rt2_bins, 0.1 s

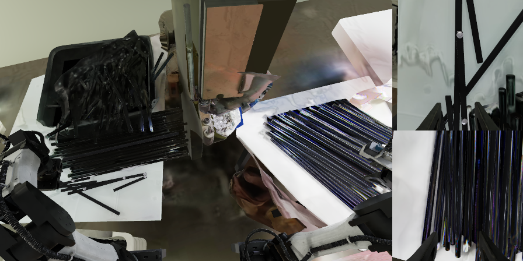R 205 -549 139, 29 18 -94, 73 -68 9, 50. L 269 491 52, -9 30 -95, 99 8 -7, 41. Camera 54 12 798, 45 -3 -89, -7 -100 0

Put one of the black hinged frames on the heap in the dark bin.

0 128 128 128 128 128 128 120 127 133 121 131 128 128 155
